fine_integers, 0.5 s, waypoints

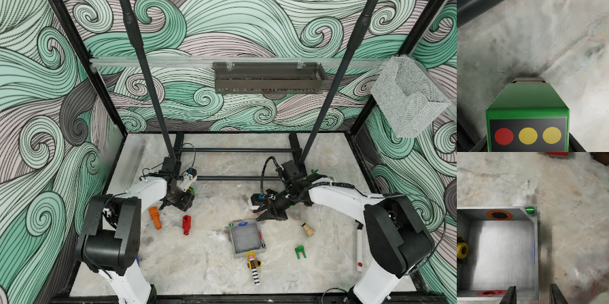R 276 -41 87, -12 69 -71, 98 17 0, 25. L 358 236 33, 24 -16 -96, -50 -87 2, 56. Camera -52 74 844, 63 -1 -78, -1 -100 1
27585,-4075,8745,-15842,-18934,-6536,2519,35845,23636,3320,29131,-7735,4182,5554

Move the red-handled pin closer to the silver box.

27572,-4081,8742,-15846,-18946,-6532,2506,35380,43314,6414,31133,-184,1865,3356
